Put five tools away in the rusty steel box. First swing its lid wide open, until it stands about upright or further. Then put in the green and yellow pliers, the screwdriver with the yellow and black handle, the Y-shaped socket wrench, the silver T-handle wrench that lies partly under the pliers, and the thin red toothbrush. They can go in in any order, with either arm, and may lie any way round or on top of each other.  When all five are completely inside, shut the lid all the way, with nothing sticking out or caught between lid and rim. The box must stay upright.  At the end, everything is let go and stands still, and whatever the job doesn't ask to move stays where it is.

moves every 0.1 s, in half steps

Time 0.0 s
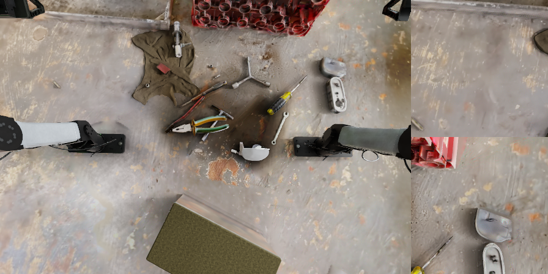C581 R610602335500587549600501498092 L389604342502588548600499498092

R482502502501494499500 L516500504503502497500
R465504505503488500500 L531498508504504496500
R417506506507474498492 L572496514511510488491
R383502506513466498492 L605492518517514480491
R358502491516460498489 L630490503516514471489
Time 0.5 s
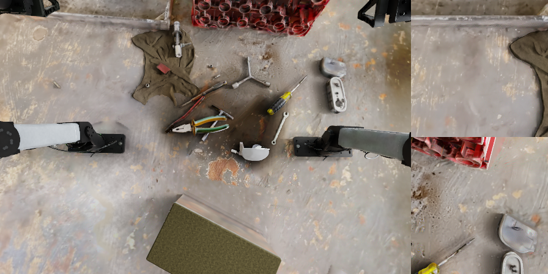C581 R593605336490586550598501519084 L402604345510585552599496488082

R357504479517460500492 L641484492516514466493
R361506463516462501489 L647482477513516460490
R363508452514462503493 L646484466509516456493
R370508439513464504490 L643486449503518453490
R377508429513464504493 L642484439499518452493
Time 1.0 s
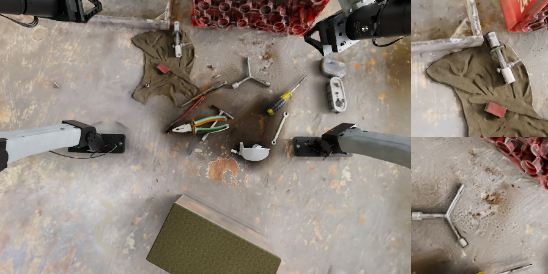C581 R560609326470582549584498555067 L433602341538574556592477469066

R387506416514464505489 L636482422493520452490
R392504407514464508492 L630482414489522454493
R405504397513466510490 L621482400484524454490
R414504390512466511493 L613482392481524454493
R428506381512466514490 L601482378477526455490
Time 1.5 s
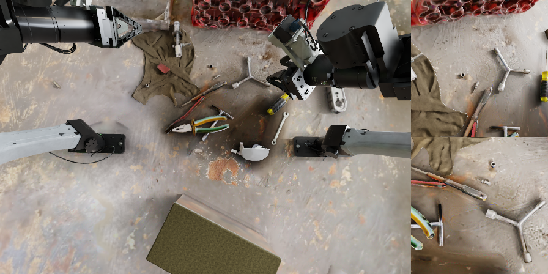C581 R536612301450577539558496581051 L460599322567561542574452452049

R437504375510466515492 L592482370472528457493
R454504369509466514490 L578482361468530461490
R461504368507466515493 L568484357464532462493
R478504365506466517490 L552484350460534467490
R489502362505466518492 L541482345457536470493
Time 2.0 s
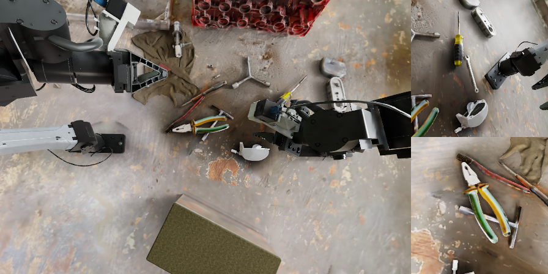C581 R526615268433572521525495597035 L477596293588546513546429446033

R506502361502468518489 L524482340454538473490
R514502364500468520493 L512482337453540477493
R530502368499468518490 L494484339450540483490
R540500369498468520493 L484482340449542487493
R556500373495468520490 L466484345447544491490
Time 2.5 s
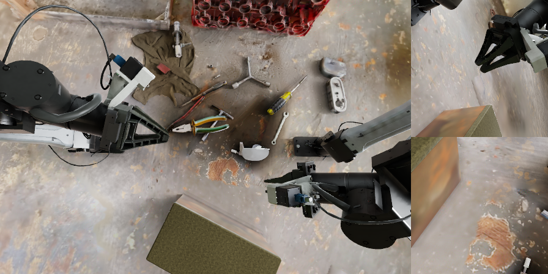C581 R532619234425566495490495599019 L479592259592531475518411458016

R566500380493468519493 L453484347446546495493
R579500390490468519491 L438486354448548500493
R587498395489468517494 L428484361448548502500
R587498412488470516500 L429488387455544507500
R582496426486474514500 L433492408461538509500
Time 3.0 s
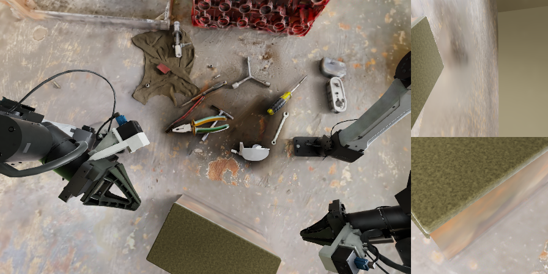C581 R552621208426559467457496590007 L468589230578515440505402482006

R557496455489486512493 L449494437470528510494
R538492472492494509493 L461496457478520509494
R513490490492502506500 L477496478486512506500
R501492496493506504500 L486496489490508504500
R494492500494506506500 L490496493493506502500
